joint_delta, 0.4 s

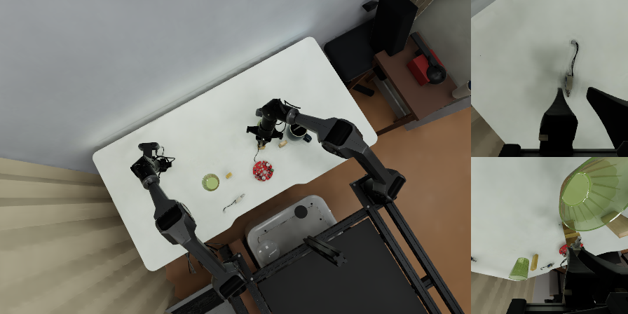R joints 23 147 -106 23 65 52, 373 -50 92, -27 25 -93, -66 -75 -1, 12. L joints 12 150 -114 -5 49 38, 513 379 55, 14 -5 -99, -43 -90 -1, 44. Camera 225 162 1258, 13 -7 -99, -50 -87 0

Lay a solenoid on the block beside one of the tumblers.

R500509507500489493488 L500500500500500500499
